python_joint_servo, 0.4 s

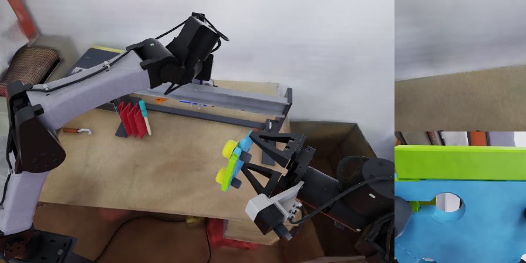R joints 51 53 34 17 -12 -81, 187 -98 293, 43 90 -3, 17 -5 98, 81. L joints -44 128 128 -40 -35 -25, 490 53 242, 85 -3 -52, -5 -100 -2, 24. Camera -49 -39 673, 57 10 -81, 17 -99 0
right.servo_j([0.898, 0.928, 0.597, 0.304, -0.215, -1.417])
right.gripper.move(0.081)
left.servo_j([-0.776, 2.231, 2.236, -0.699, -0.612, -0.435])
left.gripper.move(0.024)

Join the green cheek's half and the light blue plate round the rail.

right.gripper.move(0.066)
left.servo_j([-0.814, 2.180, 2.168, -0.704, -0.653, -0.463])
left.gripper.move(0.010)
